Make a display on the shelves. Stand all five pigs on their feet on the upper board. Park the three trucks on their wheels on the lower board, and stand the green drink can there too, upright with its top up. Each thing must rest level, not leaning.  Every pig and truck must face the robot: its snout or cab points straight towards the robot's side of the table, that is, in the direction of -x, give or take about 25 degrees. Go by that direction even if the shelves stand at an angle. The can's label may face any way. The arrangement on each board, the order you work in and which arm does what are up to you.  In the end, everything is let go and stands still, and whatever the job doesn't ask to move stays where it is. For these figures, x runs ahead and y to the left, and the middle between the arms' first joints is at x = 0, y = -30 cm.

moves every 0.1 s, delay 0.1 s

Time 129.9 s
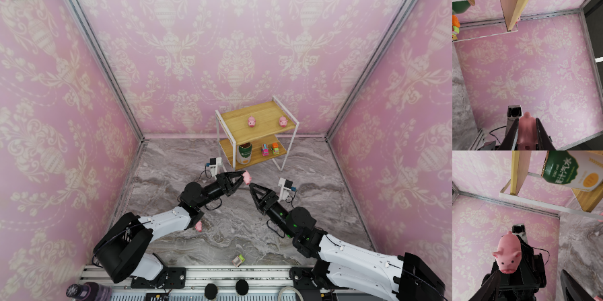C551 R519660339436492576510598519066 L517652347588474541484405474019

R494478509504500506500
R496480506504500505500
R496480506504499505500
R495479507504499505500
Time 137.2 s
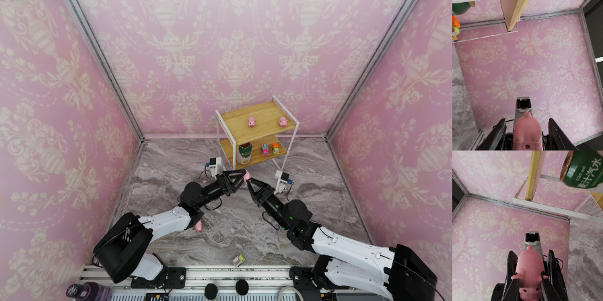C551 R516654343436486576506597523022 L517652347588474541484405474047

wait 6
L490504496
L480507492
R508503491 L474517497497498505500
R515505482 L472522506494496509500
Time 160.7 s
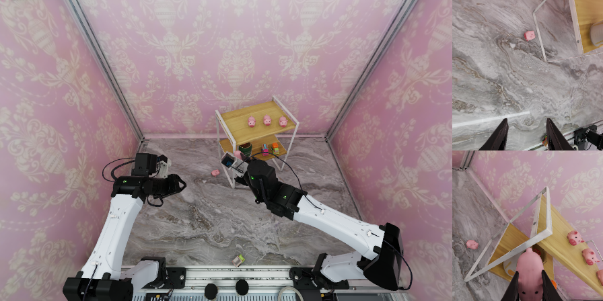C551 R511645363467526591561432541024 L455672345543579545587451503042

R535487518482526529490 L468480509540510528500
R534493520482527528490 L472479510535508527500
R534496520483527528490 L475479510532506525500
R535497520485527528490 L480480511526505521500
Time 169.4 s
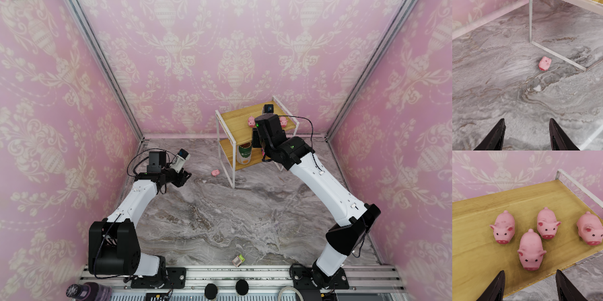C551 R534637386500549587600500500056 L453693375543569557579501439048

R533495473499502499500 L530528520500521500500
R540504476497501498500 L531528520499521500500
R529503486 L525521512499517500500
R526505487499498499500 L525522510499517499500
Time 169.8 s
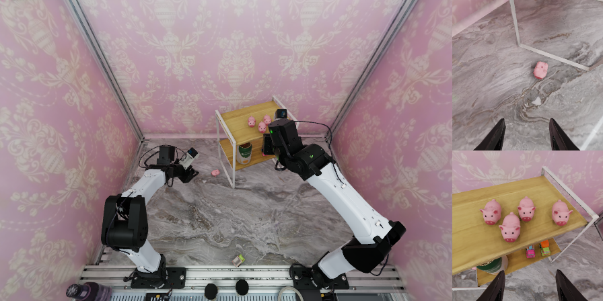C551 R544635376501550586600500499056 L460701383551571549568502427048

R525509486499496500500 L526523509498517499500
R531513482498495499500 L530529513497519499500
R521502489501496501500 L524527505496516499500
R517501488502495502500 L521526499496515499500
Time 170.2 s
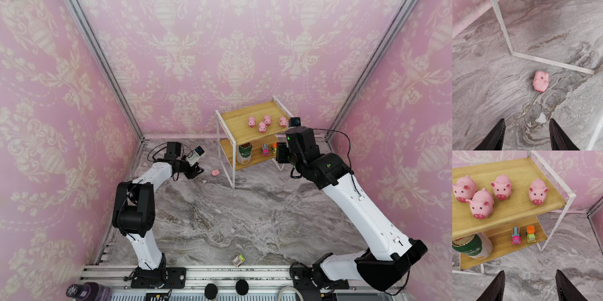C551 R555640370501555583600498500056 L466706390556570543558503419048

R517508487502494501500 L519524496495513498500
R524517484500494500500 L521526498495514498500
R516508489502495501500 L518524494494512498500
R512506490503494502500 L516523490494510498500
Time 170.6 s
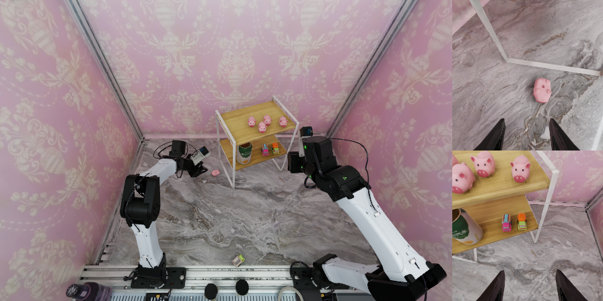C551 R564645363498558582600498504056 L470711394560570538551504414048

R512511489503493502500 L513519489494509498500
R519519485502493501500 L514519490494509498500
R512511490503494501500 L512518490494508498500
R508509492504492501500 L510517487494507498500
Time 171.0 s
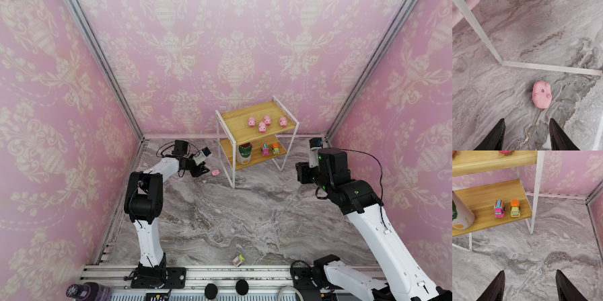C551 R571652356495560580600499507056 L472713395562570535547504412048

R508512493503490501500 L508514486494505498500
R512519490502491501500 L508513486494505498500
R508513492503491501500 L508513486494505498500
R501508495504490501500 L508513486494505498500
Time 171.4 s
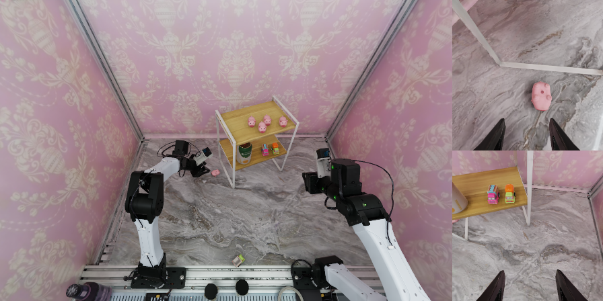C551 R577659350491561579599500512056 L473714395562570535546504411048

R500505498504491501500 L508513486494505499500
R500506499504492501500 L507513487494504499500
R500505499504493501500 L507513487494504499500
R499502500504493501500 L507513487494504499500
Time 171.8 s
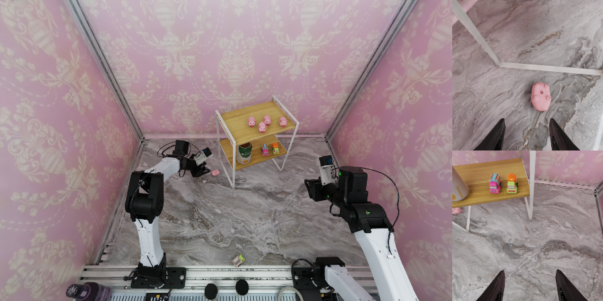C551 R579663347485562577598501518056 L473714395562570535545504411048

R499499503505495501500 L507513487494504499500
R499498503505495501500 L506513487494504499500
R499500503504496500500 L506513488494504498500
R500500502504496500500 L503511490495503499500
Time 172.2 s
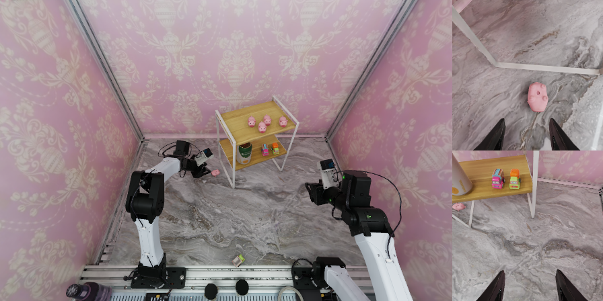C551 R580665345482561577598502521056 L474715394563570532544502410048

R500501502504496500500 L502508492496502499500
R500499503504497500500 L502506494497502499500
R499497505504497500500 L502506494497502499500
R498494507504498500500 L502506494497501499500
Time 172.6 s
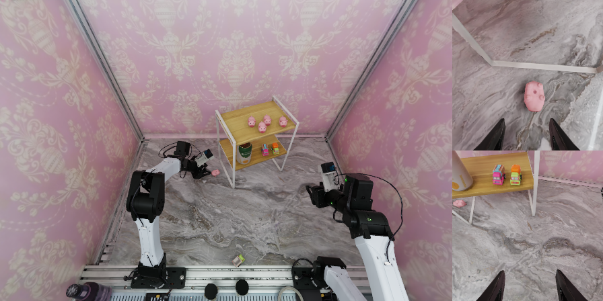C551 R580667344480561577597502523056 L474716393564571531543501410048

R499495507504498500500 L502505495497501499500
R499495507504499500500 L501506495497501499500
R499495507504499500500 L501506495497501499500
R499495507504499500500 L502506495497501499500
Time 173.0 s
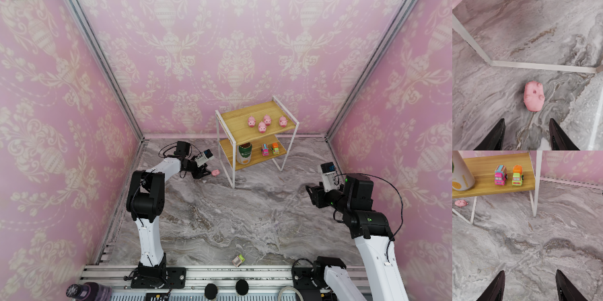C551 R580667344479560577597502524056 L474716393564571531543501410048

R499495507504499500500 L502505495497501499500
R499495507504499500500 L502506495497501499500
R499495507503499500500 L502505495497501499500
R500495507503499500500 L502506495497501499500
R500496506 L501506495497501499500
R500496505 L501505495497501499500
R500496505 L502506495497501499500
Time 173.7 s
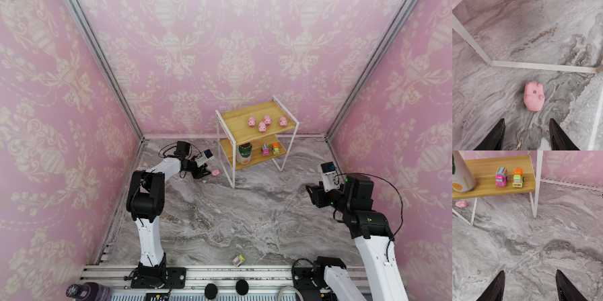C551 R580667344479560578597502525056 L474716393564571531543501410048

R500496505 L501506495497501499500
R500497505 L502506495497501499500
R500497505 L502506495497501499500
R500497505 L502506495497501499500
R500497505 L502505495497501499500
R500497505 L502505495497501499500
R500497504 L501505495
R500497503 L501504496
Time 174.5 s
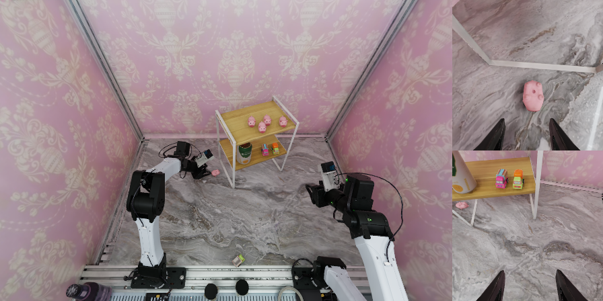C551 R580666345479559578597502525056 L474716393564571530543500410048

R500498502 L501504496
L501504496
L501504496
L501504496
L501504496
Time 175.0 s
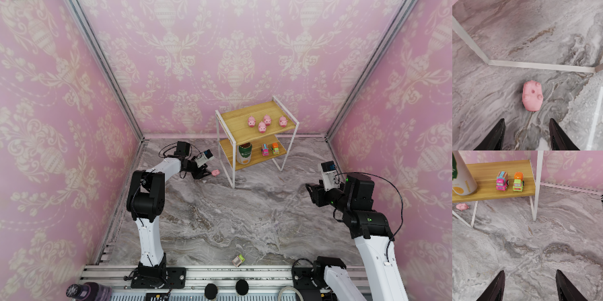C551 R580665345479558579597502525056 L474716393564571530543499410048

L501503497
L500502498
L500502498
L507509500
L513515501499499501500
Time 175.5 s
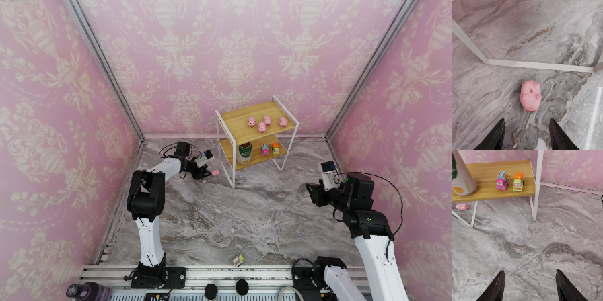C551 R580665345479558579597502525056 L475717392564571529542498409048

L514516502
L513515505
L507513508501496502500
L504513509501496502500
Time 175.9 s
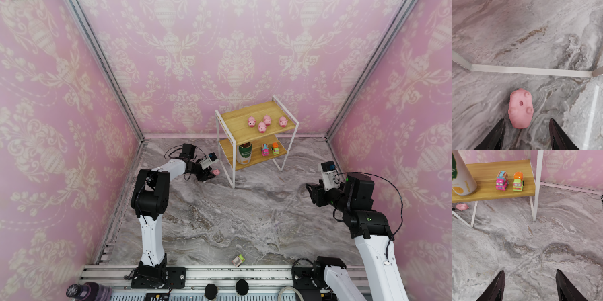C551 R580665345479558579597502525056 L480720391566571526540496408048

L503511509501496502500
L503509509502496502500
L501505509502496502500
L501504510503496502500
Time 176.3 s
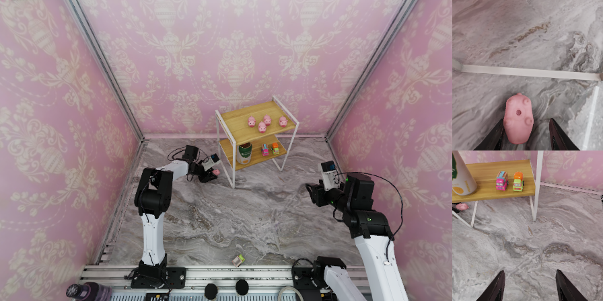C551 R580665345479558579597502525056 L482724392565571525540496409049

L501506510502496502500
L502507510502497502500
L501505509502497502500
L499501509502497502500
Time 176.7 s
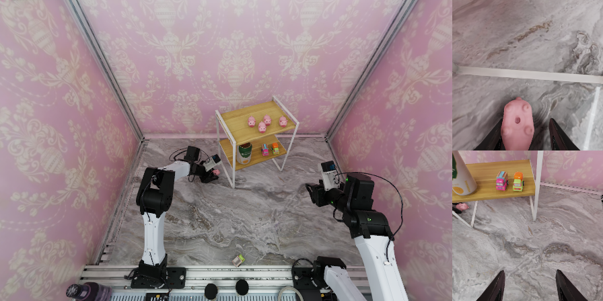C551 R580665345479558579597502525056 L484726392565572526541496409049

L498498509503497502500
L497498509503497502500
L497499508502497502500
L497498508502497502500
L497499508502497502500
L497499507502497502500
L497500507502497502500
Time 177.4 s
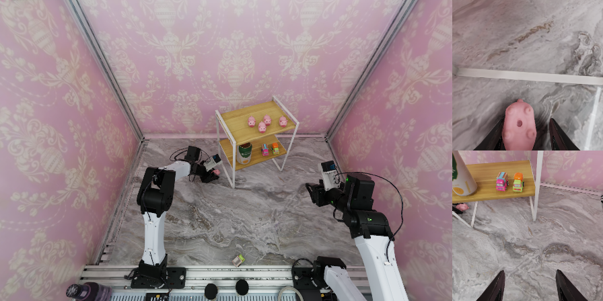C551 R580665345479558579597501525056 L484727393565571526541496409049

L497500507502497502500
L497500507502497502500
L497500507502497502500
L497500507502497502500
L498499506502497502500
L499499505
L499499503
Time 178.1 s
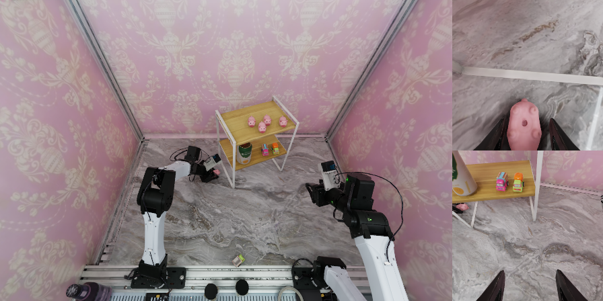C551 R580665345479558579597501525056 L483727394564572528542498409049

L500499502
hold
hold
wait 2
L500499501500500500460
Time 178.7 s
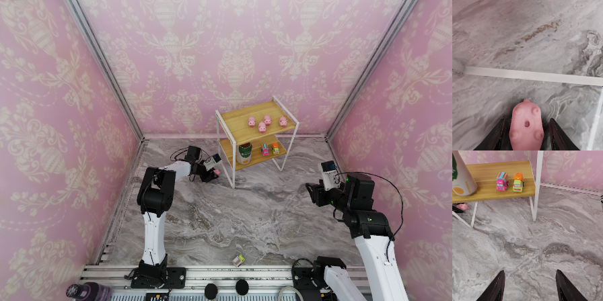C551 R580665345479558579597501525056 L483727394563572529543498410049

L500499500500500500460
L500499501500500500470
L500500500500500500480
L499500500500500500480
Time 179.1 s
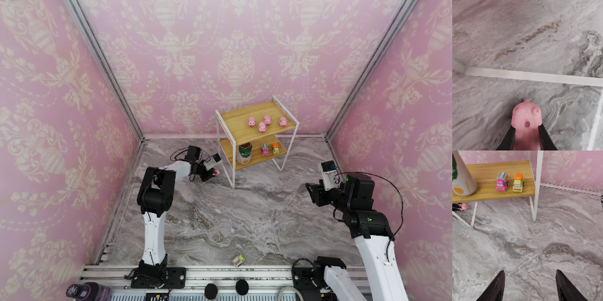C551 R580665345479558579597501525056 L483727395563572529543499410021

L500500500500500500480
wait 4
L498489499
L496478498
L494461493
L491445487
L492445475502502499490
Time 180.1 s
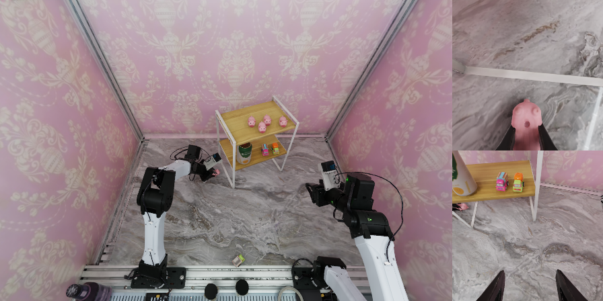C551 R580665345479558579597501525056 L483726394562573528543497410021

L495453464502504499490
L497471455500506499490
L498490447498506500490
L502496446498507500490
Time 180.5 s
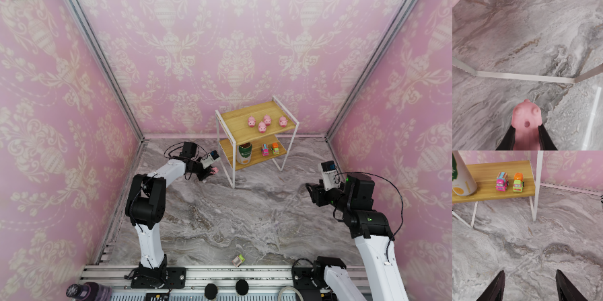C551 R580665345479558579597501525056 L481711386563572529543499409021

L505495447500508499490
L509491452502509498490
L511492454504510497490
L513494456504510497490
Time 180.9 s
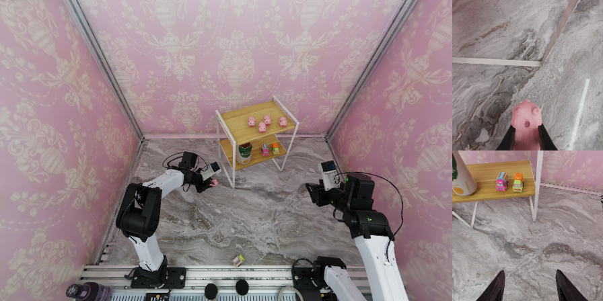C551 R580665345479558579597501525056 L482713371563575523538496408021

L518495456503511497490
L521495458503512497490
L523495460503512497490
L526496462503513496490
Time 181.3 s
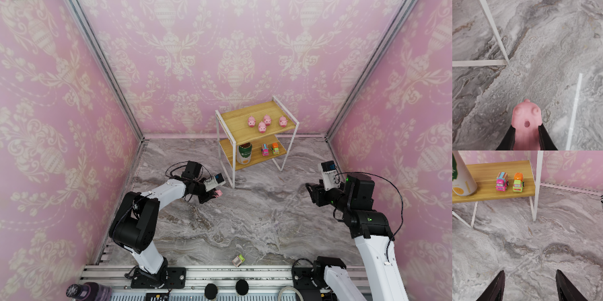C551 R580665345479558579597501525056 L488715356565575516528496404021

L529497464503513496490
L531497467502513496490
L535495474502512497490
L539494481501510497490
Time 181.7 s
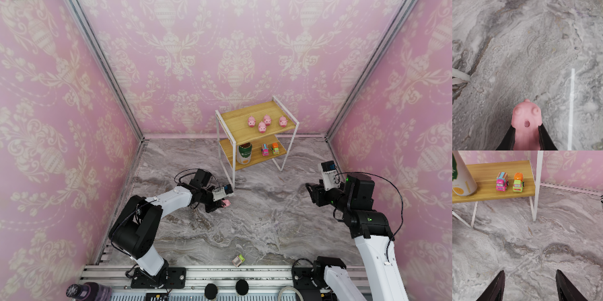C551 R580665345479558579597501525056 L497716345567574508515497401021

L540495487501509497490
L542497497500507498490
L539499503500505498490
L535499506500503499490
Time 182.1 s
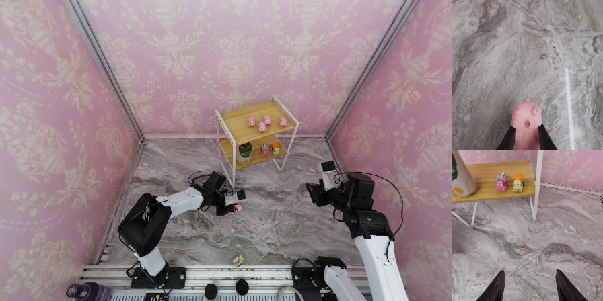C551 R580665345479558579597501525056 L509716340568573501504497400021

L524499505
L519499503501501500490
L516500503501501500490
L516500502
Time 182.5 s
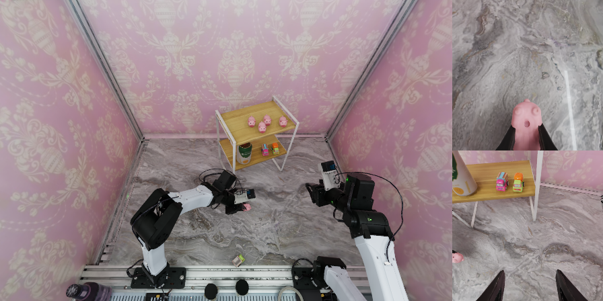C551 R580665345479558579597501525056 L519716342569572498500497400021

L514500502500501500490
L511500502
L507499502
L506500501500501500490
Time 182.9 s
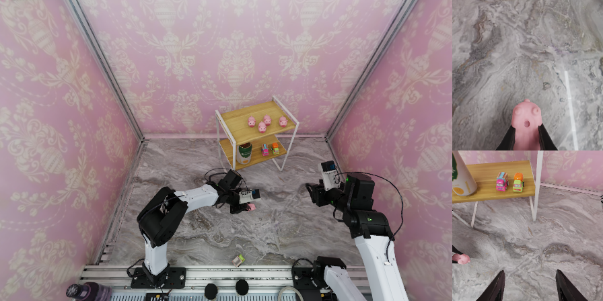C551 R580665345479558579597501525056 L524717342569573497498498400021

L507500500
L509500500
L507500499
L504500500
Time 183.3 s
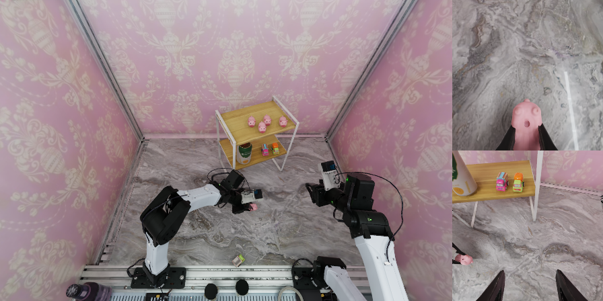C551 R580665345479558579597501525056 L527717342569573496497497400021

L502499501
L501498502
L501498502
L501498502
hold
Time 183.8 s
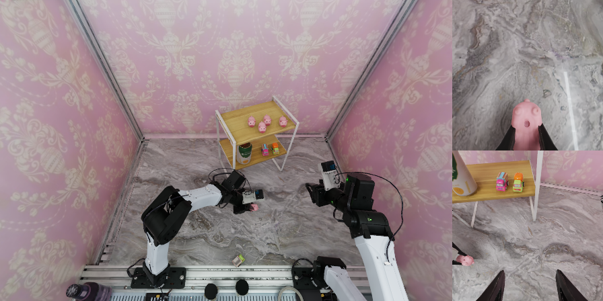C551 R580665345479558579597501525056 L528717342569573496497497400021

hold
L510505500
L518509500
L519511500
L516511500
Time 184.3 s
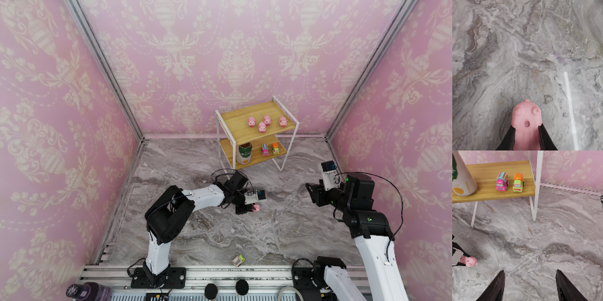C551 R580665345479558579597501525056 L531720342568573495496497400021

L512508503
L511507504
L511507503
L509506503
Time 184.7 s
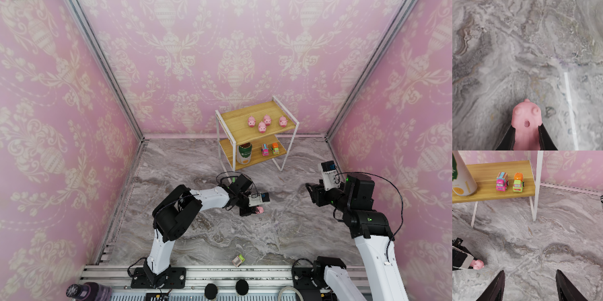C551 R580665345479558579597501525056 L534723341568573495497497400021

L507503503
L504503503
L503504502
L502507502
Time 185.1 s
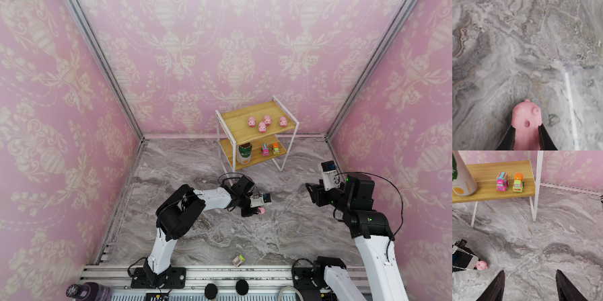C551 R580665345479558579597501525056 L536725342568573496497497400021

L501507501
L500505500
L499502500
L499502499
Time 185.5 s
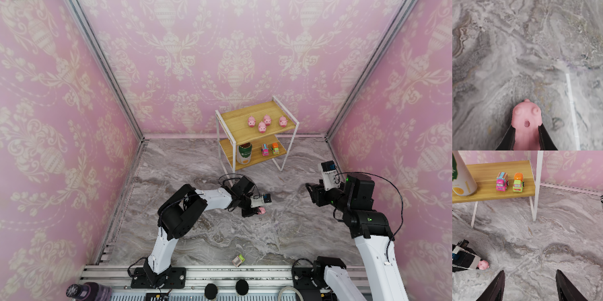C551 R580665345479558579597501525056 L537727342569573496497498400021

L498502499
L498502499
L498502499
L498502499
L498502498
L498502499
L498502499
L498502499
L498503498
L498502499
L498502499
L498503498
L498503498
L498503498
L498503498
L498503498
L498503498
L497503498
L498502498
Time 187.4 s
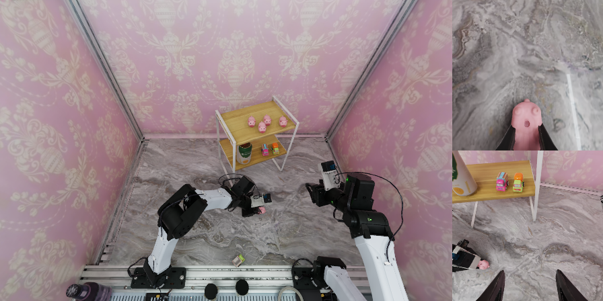C551 R580665345479558579597501525056 L537727342569572497497498400021

L498501499
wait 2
L499501499500500500534
L499501499500500500534
L499501499500500500526
